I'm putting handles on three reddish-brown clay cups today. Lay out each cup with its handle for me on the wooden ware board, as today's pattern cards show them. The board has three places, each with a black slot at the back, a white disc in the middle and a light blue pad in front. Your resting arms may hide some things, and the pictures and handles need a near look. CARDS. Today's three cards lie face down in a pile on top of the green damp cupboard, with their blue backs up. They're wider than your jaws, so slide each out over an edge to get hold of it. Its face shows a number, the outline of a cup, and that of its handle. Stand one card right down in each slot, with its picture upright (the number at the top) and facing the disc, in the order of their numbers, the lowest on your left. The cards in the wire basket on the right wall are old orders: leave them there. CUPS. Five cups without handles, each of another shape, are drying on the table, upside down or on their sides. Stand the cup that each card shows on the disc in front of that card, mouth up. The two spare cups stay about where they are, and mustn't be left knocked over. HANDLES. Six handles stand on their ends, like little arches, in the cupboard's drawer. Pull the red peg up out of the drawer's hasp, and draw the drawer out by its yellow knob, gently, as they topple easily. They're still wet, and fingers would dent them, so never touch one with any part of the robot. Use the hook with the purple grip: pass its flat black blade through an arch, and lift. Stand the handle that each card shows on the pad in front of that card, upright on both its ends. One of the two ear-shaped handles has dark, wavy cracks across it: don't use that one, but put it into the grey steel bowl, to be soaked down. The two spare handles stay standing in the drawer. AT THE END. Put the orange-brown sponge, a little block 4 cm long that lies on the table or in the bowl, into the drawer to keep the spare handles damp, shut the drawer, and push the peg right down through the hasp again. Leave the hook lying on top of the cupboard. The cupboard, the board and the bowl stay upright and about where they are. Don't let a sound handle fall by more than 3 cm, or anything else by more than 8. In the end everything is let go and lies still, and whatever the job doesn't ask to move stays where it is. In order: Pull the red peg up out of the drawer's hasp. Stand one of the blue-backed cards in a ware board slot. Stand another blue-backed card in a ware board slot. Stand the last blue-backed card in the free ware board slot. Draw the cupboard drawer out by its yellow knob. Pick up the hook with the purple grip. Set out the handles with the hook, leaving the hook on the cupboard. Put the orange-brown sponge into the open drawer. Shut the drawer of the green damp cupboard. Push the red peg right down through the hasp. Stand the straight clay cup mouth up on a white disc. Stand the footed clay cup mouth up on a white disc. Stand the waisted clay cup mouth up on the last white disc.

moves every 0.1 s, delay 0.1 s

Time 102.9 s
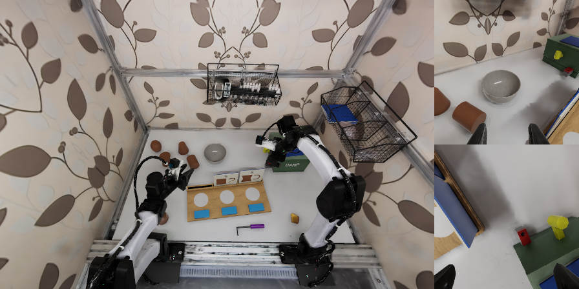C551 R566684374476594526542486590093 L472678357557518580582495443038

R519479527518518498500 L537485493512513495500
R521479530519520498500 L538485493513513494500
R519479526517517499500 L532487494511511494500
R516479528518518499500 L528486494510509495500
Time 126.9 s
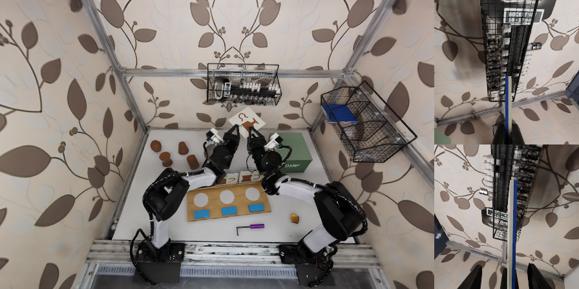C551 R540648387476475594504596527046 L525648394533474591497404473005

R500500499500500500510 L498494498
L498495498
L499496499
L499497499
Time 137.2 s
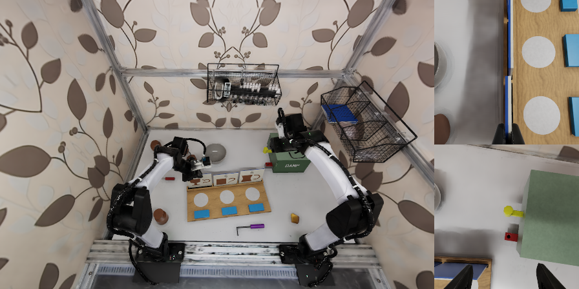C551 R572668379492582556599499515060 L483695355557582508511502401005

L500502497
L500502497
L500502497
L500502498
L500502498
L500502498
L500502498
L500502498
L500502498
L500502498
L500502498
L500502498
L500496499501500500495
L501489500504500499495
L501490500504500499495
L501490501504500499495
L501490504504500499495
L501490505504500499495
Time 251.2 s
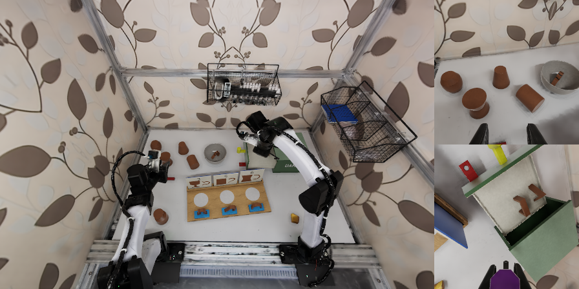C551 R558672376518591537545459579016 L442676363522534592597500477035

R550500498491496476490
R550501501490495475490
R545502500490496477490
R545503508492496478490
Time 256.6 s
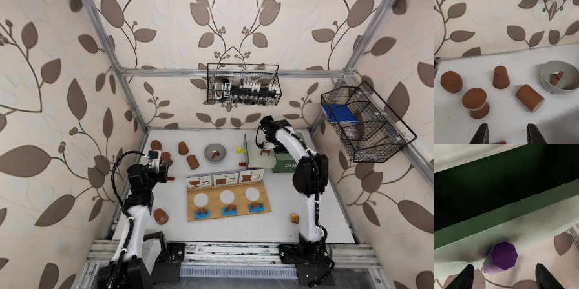C551 R596691395565572524506464593058 L442676363522534592597500477035

R482479468495500511500
R488485455496502515500
R496485450500504518500
R500489460503504516500
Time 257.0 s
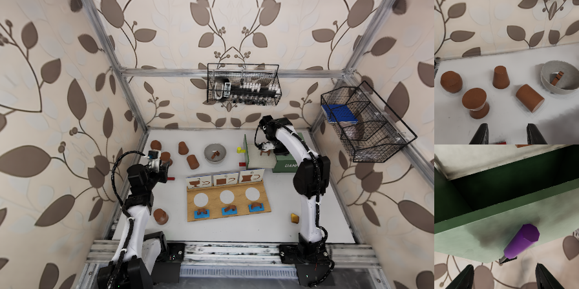C551 R593688387558579519510470595058 L442676363522534592597500477035

R498497466503503515500
R496505468501502514500
R496510463499502514500
R496505476501501511500
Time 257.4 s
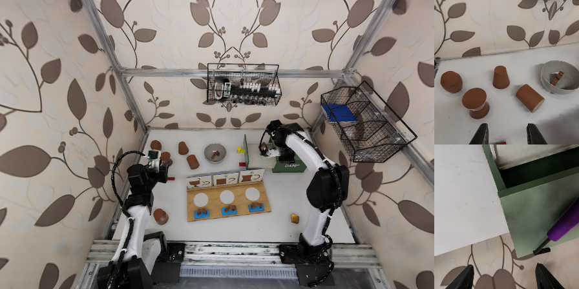C551 R593688372548587515516474595058 L442676363522534592597500477035

R496503476502501511500
R496506473501500512500
R497511463498499513500
R496506475499498510500
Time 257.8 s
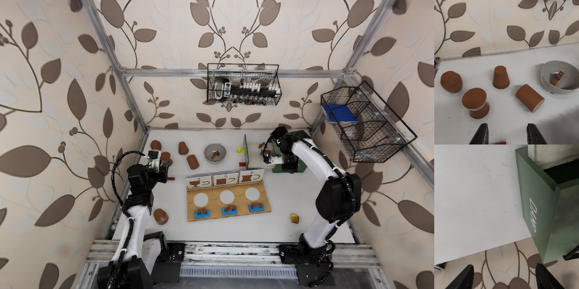C551 R593690361539591512520479596058 L442676363522534592597500477035

R495506476500498510500
R495510473499499511500
R497515462498499512500
R497508475499499510500
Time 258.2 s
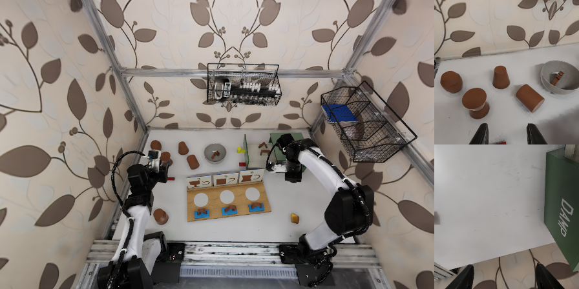C551 R592693350531595508523485596058 L442676363522534592597500477035

R495509477500499510500
R495512475499499511500
R496519463497499512500
R496512474499498510500
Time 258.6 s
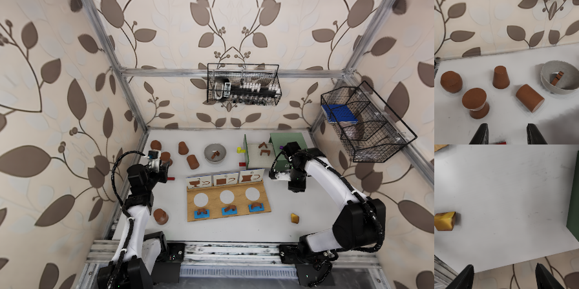C551 R593696339523597505526489596058 L442676363522534592597500477035

R495512477500498510500
R494516475500498511500
R496522466498498512500
R498523465499498511500
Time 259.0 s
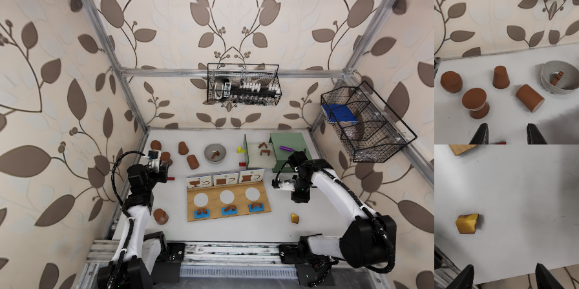C551 R593700329514599502527494596058 L442676363522534592597500477035

R499522471500498510500
R499521477500498508500
R498518484501498506500
R497517491501498505500
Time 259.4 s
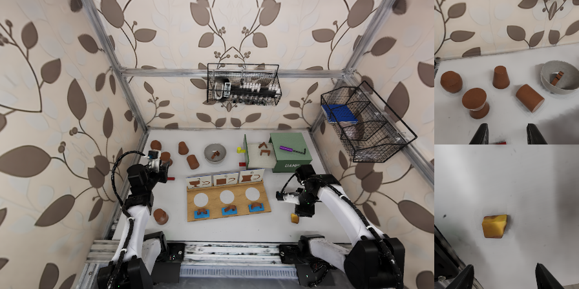C551 R594707317507600499529498596058 L442676363522534592597500477035

R497517496501498504500
R498516499500498503500
R498515500501498503500
R498513501501498502500
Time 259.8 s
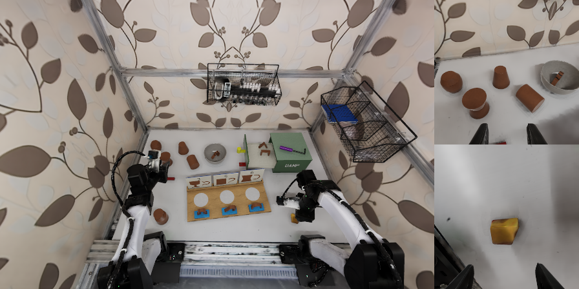C551 R595711314505600498530500595058 L442676363522534592597500477035

R497513500501498502500
R497511501
R498512500501498502500
R498509501
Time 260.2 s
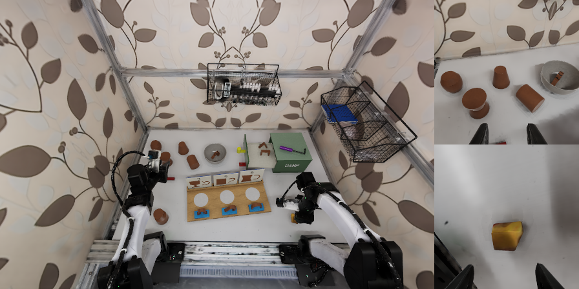C551 R595714313505600498530501595058 L442676363522534592597500477035

R498507501
R497505502
R497504502
R497503502
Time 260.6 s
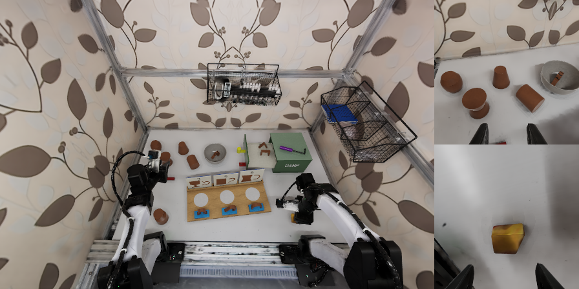C551 R595716313505600498530500595058 L442676363522534592597500477035

R497503501
R498503501
R498502500
hold
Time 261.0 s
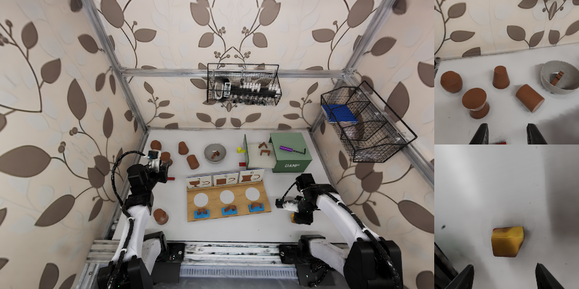C551 R594716313504600498528500596058 L442676363522534592597500477035

hold
hold
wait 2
R501509502499501500500
R501516503499502500500
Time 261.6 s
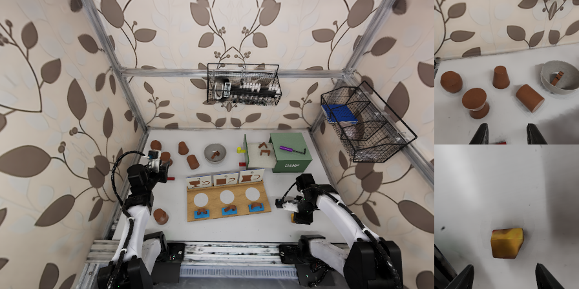C551 R594717314503600499528500596058 L442676363522534592597500477035

R501521504
R501515505
R501512506
R501510505502502500500
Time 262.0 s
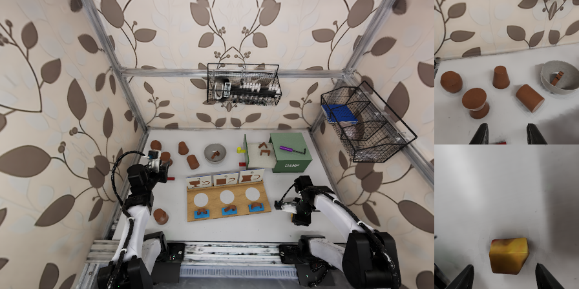C551 R594722314503600497529502596058 L442676363522534592597500477035

R500511501
R500511500
R501510501
R501510501
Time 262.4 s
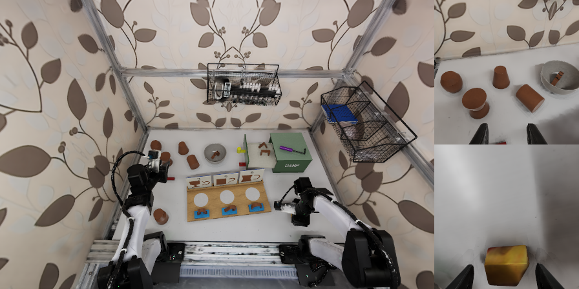C551 R595725314503600498529501596058 L442676363522534592597500477035

R501510500
R500507501
R500504501
R500501502
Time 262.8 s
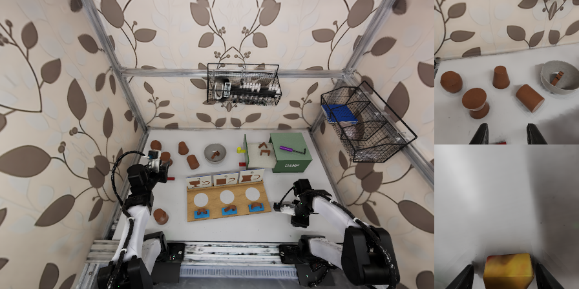C551 R595727313503600499530500595058 L442676363522534592597500477035

hold
hold
hold
R500501500499502500495
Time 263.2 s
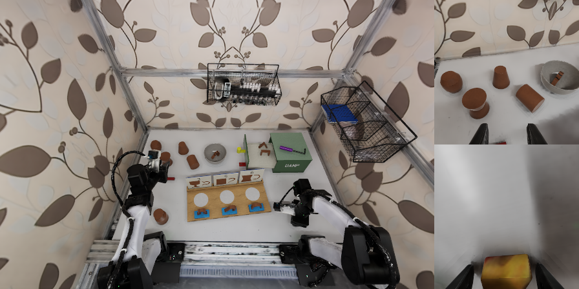C551 R595728314503600499530500595058 L442676363522534592597500477035

R500500500500502500495
R500500501500501500494
R500499501500501500494
R500499501500501500494
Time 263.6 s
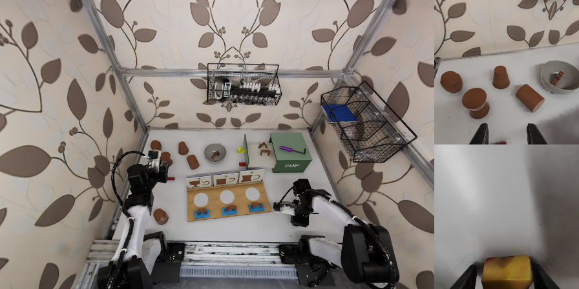C551 R595728314503600498530501595051 L442676363522534592597500477035

R500499501500501500494
R500499501501500500494
R500499501501500500494
R500499501500500500494
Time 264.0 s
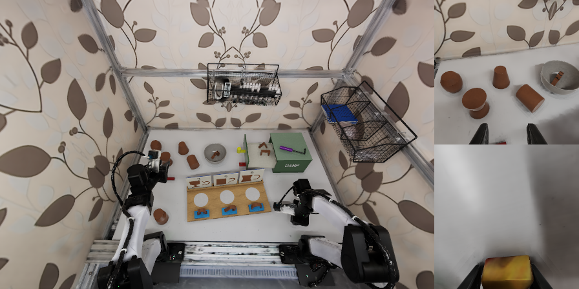C551 R595728314503600498531501595042 L442676363522534592597500477035

R500499501500500500494
R500499501500500500494
R500499501500500500494
R500499501500500500494
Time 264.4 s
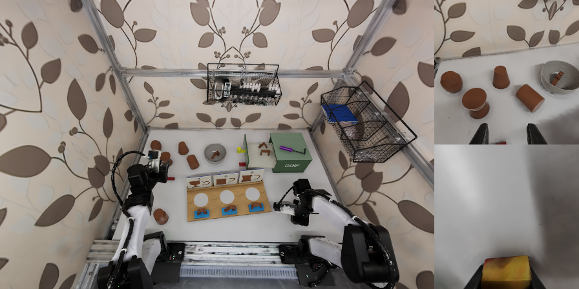C551 R595728314503600498531501595034 L442676363522534592597500477035

R500500501500500500494
R500500500500500500494
R500500500500500500494
R500500500500500500495
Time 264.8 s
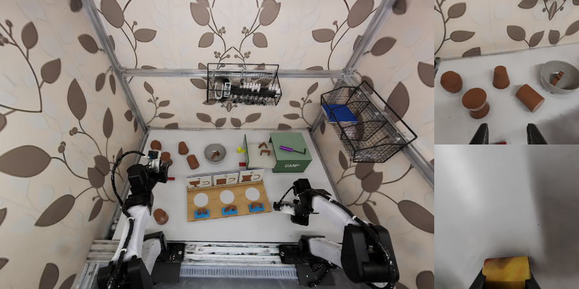C551 R595728314503600498531501595028 L442676363522534592597500477035

R500500500500500500495
R500485499501500500507
R500471499501501500500
R496461514504506500500
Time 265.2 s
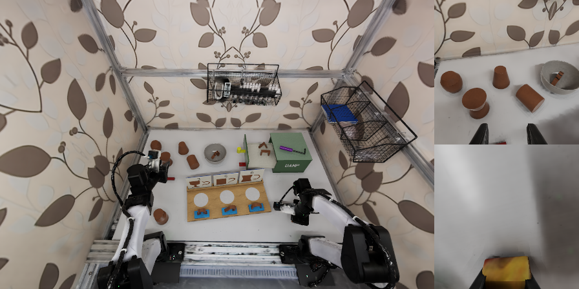C551 R595726314503600499531500595028 L442676363522534592597500477035

R492461526504511501500
R490470531503516501500
R490478532502519501500
R492485526501518500500
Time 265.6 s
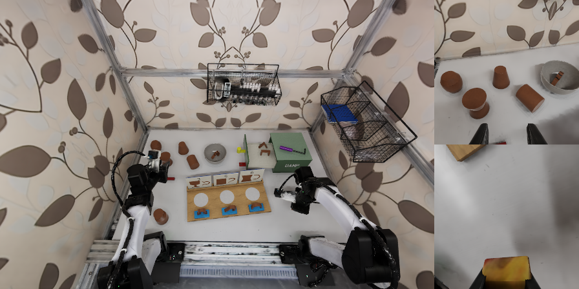C551 R593713325503600506541493591028 L442676363522534592597500477035

R491486528502518501500
R489485531503519501500
R489486531504517501500
R488486533505518501500
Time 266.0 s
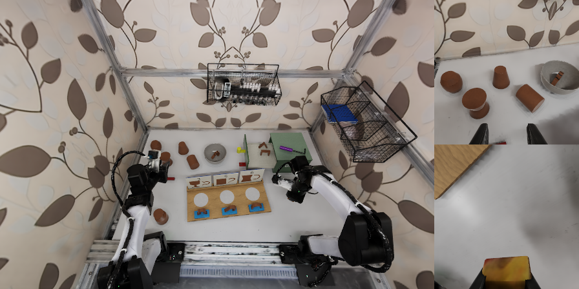C551 R590708335502600508556492582028 L442676363522534592597500477035

R487487534505519502500
R487488532505517502500
R485488534505518502500
R483488536505518503500
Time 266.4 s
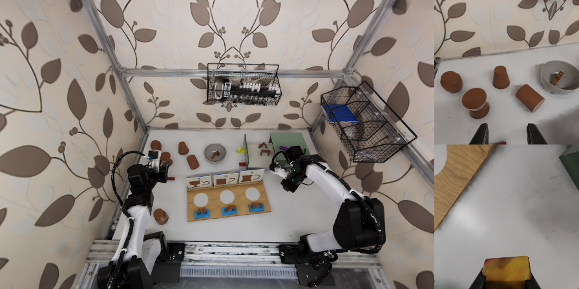C551 R586704345502599511569491571028 L442676363522534592597500477035

R484490534505517503500
R483491534505518503500
R481491534505519504500
R481491532505517504500
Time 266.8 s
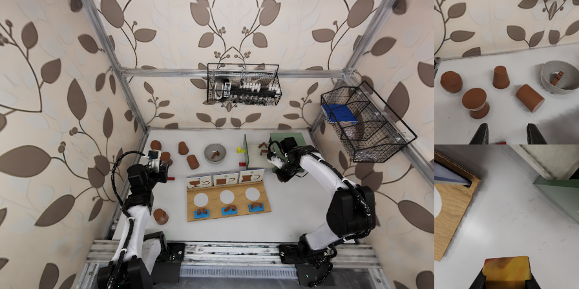C551 R581701356500599514581491559028 L442676363522534592597500477035

R479492534505517504500
R477493534505518505500
R479494531505516504500
R477495531505517505500
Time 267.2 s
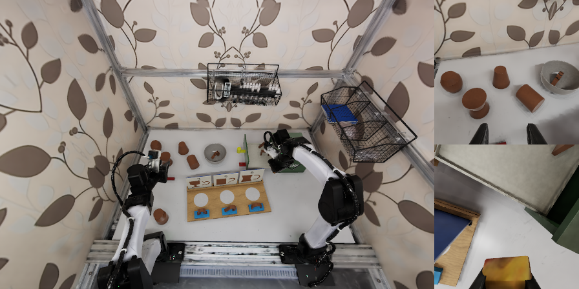C551 R574699367499598518589493544028 L442676363522534592597500477035

R475495533505519506500
R477495531505517505500
R474496531505517506500
R472497531505518507500
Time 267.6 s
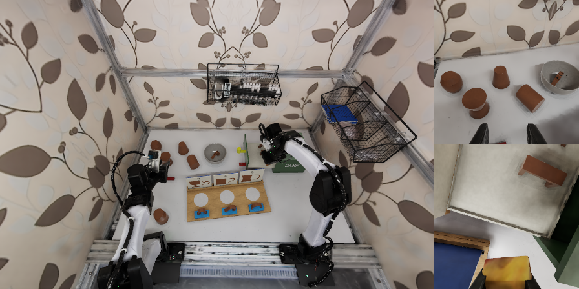C551 R567698377497598522596496529028 L442676363522534592597500477035

R475497528505516506500
R478508528503515505500
R483516527501514504500
R488515522501511502500
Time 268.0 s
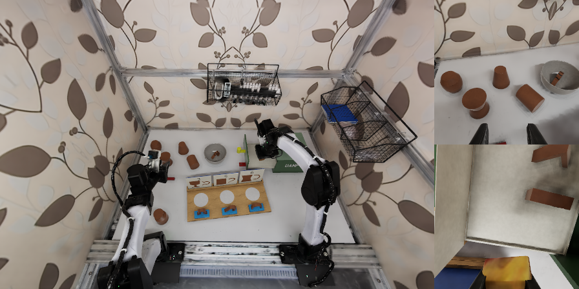C551 R560699385495597524599501514028 L442676363522534592597500477035

R492519513499507500500
R495518507499503499500
R495518507499501499500
R496513506
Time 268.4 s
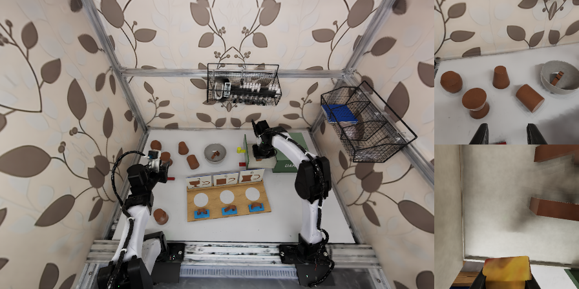C551 R559706387497598520600502507028 L442676363522534592597500477035

R496512506500500499500
R496509506
R496510506501500499500
R496511506500500499500
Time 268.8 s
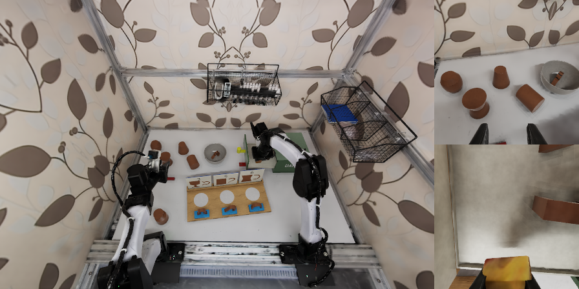C551 R559710387498599516600501506028 L442676363522534592597500477035

R496512506
R496511506500500499500
R497509505
R497507505
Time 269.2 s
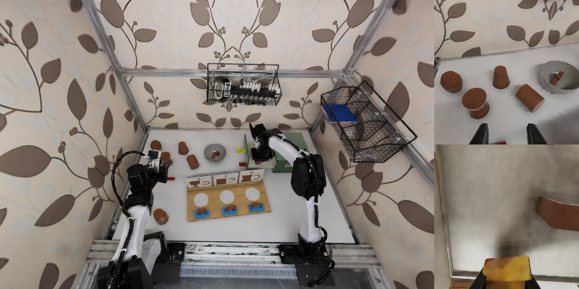C551 R559713387499599514600501506028 L442676363522534592597500477035

R497504505
R497503505
R497504505
R497503505
R497503505
R497504503
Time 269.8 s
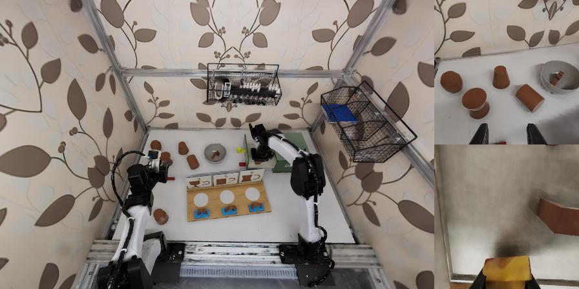C551 R559714388498599514600501506028 L442676363522534592597500477035

R498504502
R498503500
R500503499
R501502498
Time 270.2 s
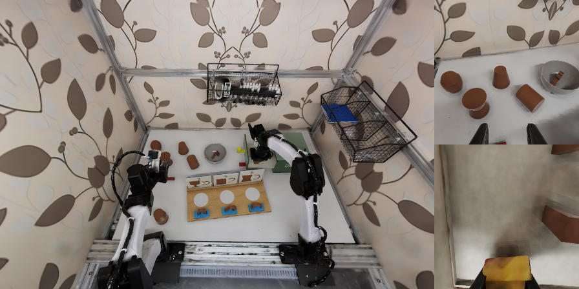C551 R558714389498599516600501506028 L442676363522534592597500477035

R501501498
hold
hold
hold
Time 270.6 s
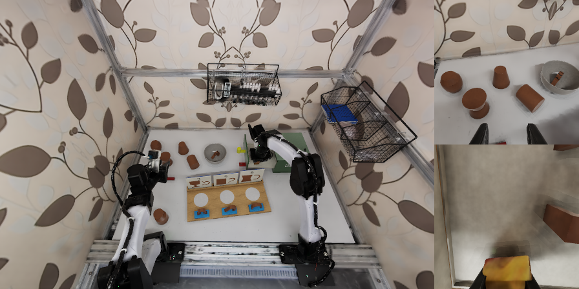C551 R558715388498599515600501506028 L442676363522534592597500477035

hold
R501500500499500499519 L501505499497503504509
R501499500499500499519 L502510499495506508509
R501499500499500499511 L503515499491509513505
R500498500 L503514500489512516500
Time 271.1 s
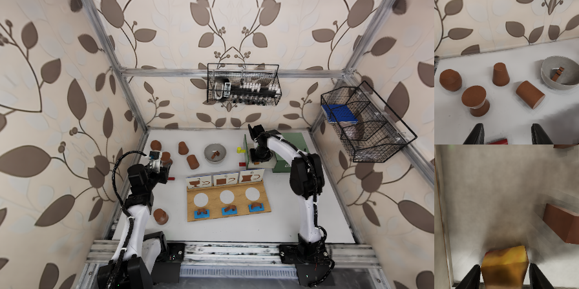C551 R558716388499599514600500506045 L442679363523537590597503474044

R500482499 L506513500488515518500
R501467496 L509514500487518518500
R502455497503501500500 L506517498486516518500
R504448497504503498500 L502518497486513517500
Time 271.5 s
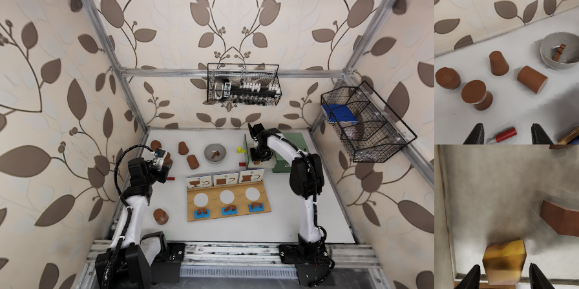C551 R558712388499599514600500506046 L442682365526551582591515462044

R505446497504504498500 L499516496488510516500
R498442501510507498500 L498516496488510516500
R492443502515511497500 L498516497487511517500
R492454500514510498500 L498513497489509514500
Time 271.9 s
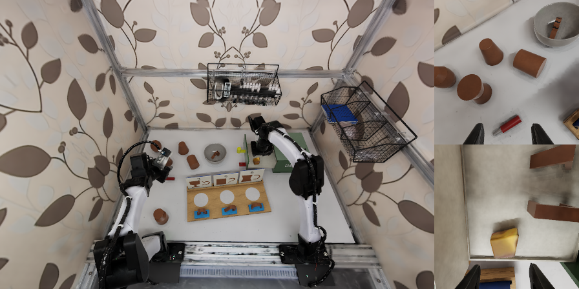C551 R557701389503598518600497502046 L443686365526563573583524450044

R487454505518512499500 L498514496488510515500
R486452513523514500500 L498516495486511516500
R483457514526518499500 L499517497484513518500
R479460513529520498500 L498518496484513519500
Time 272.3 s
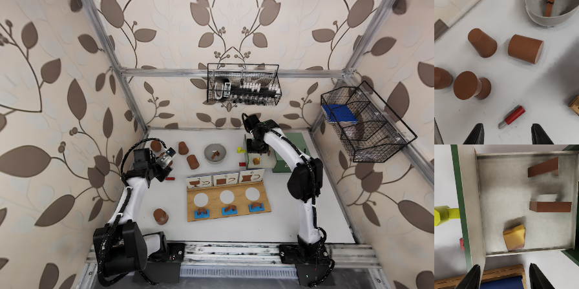C551 R552693390509595529599493492046 L443689366523574564573530439044

R479474512527520497500 L497519494483513519500
R482488513525521496500 L496519492483513519500
R486493513525521496500 L496519493482513520500
R487495514526521496500 L496519492482514520500
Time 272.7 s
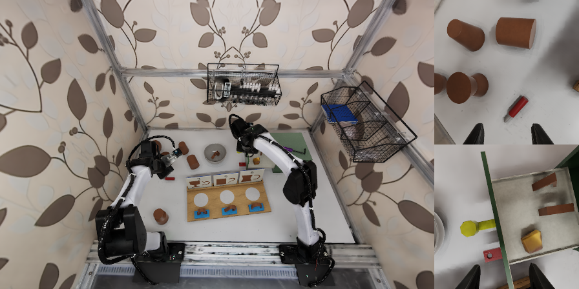C551 R542689391519586547597492476046 L443693368517585551558533426044

R486504514525521495500 L495518492482514520500
R484510513525521495500 L494518490481513520500
R482512514526521497500 L494518490481513520500
R480509516528520499500 L494517490481513520500
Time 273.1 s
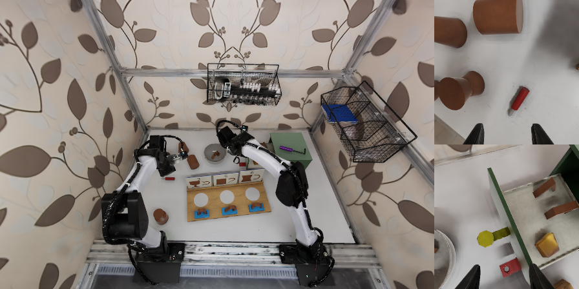C551 R535693392532574558591492460046 L444697369507593537541531414044

R485510522527517500500 L493517489481513520500
R491514527524514500500 L492516489481513520500
R500508523518511500500 L492512488485509516500
R511508523511507499500 L492512488485509516500
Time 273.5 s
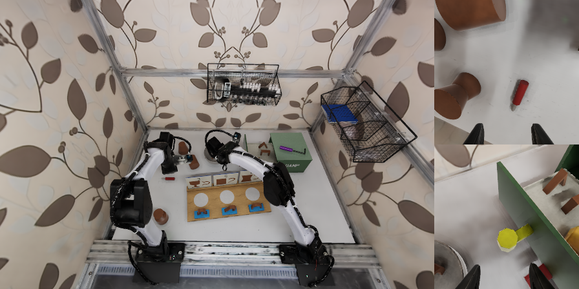C551 R528702396542562566585498448046 L444702370494597525523525406044

R521506523505505499500 L493512488484510517500
R519501519504503499500 L493510489486508514500
R518502514502503497500 L494511489484509515500
R511502508501501497500 L492511488483510517500
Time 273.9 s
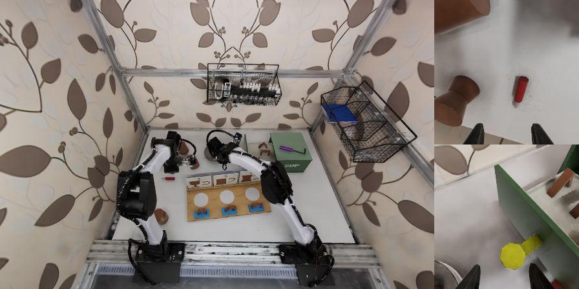C551 R531705401544560567583501444046 L444705371484597518511520403044

R506500505501500497500 L491514492482510517500
R503500503 L489518492482508517500
R504500503 L489519489484505513500
R504500502 L490517487488503509500
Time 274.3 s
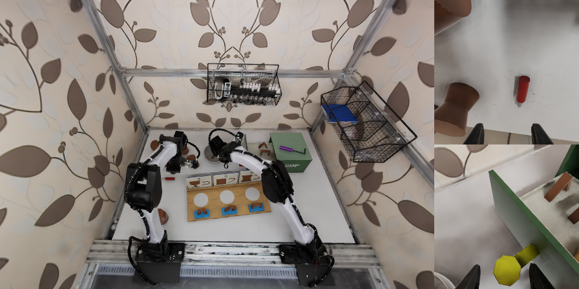C551 R533705402545560567583500444046 L444709373473596510500511401044

R504500502 L491514485490501506500
R504499502 L493513485492501505500
R503499501 L494516485491501504500
L494519484491501504500
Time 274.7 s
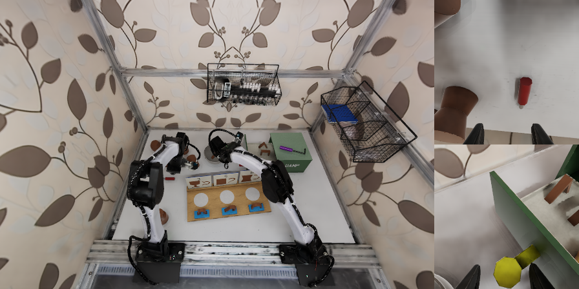C551 R533705402545558567583499444046 L443711373470595509498509400044

L494519483490500504500
L494519483491500504500
L494516483491500503500
L494513483491500503500
